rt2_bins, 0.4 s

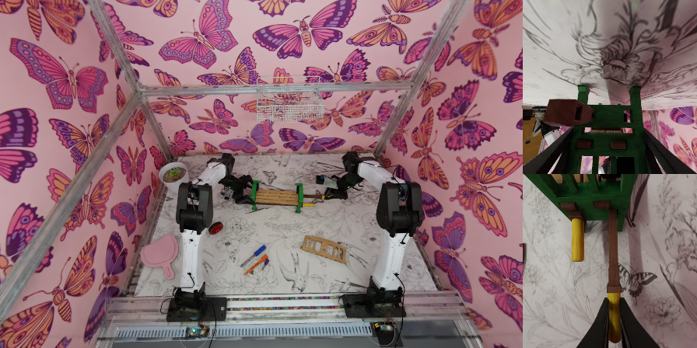R 420 -219 62, 4 46 -88, 99 -11 -2, 14. L 433 111 65, -8 -71 -70, 99 -11 0, 80. Camera -125 71 887, 64 0 -77, -2 -100 -2

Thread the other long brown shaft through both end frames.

0 128 128 128 128 128 128 255 128 122 131 128 128 128 147
